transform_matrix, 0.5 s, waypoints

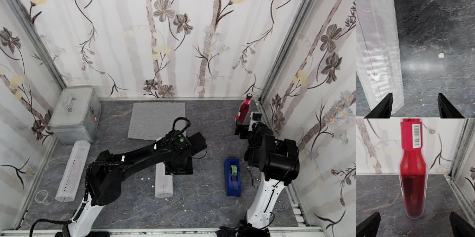R 502 -408 93, 98 0 -19, 0 -100 -2, 94. L 239 -62 89, 4 0 -100, 2 -100 0, 61. Camera -120 -48 891, 63 -1 -78, -1 -100 1
right matrix: 0.189 0.000 0.982 0.502 -0.016 -1.000 0.003 -0.408 0.982 -0.016 -0.189 0.093; gripper: 0.094
left matrix: 0.999 0.020 0.039 0.239 0.020 -1.000 0.000 -0.062 0.039 0.001 -0.999 0.089; gripper: 0.061

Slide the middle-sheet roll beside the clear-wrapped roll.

right matrix: 0.187 0.000 0.982 0.502 -0.015 -1.000 0.003 -0.408 0.982 -0.015 -0.187 0.094
left matrix: 1.000 0.022 -0.009 0.229 0.022 -1.000 0.000 -0.015 -0.009 0.000 -1.000 0.107; gripper: 0.084
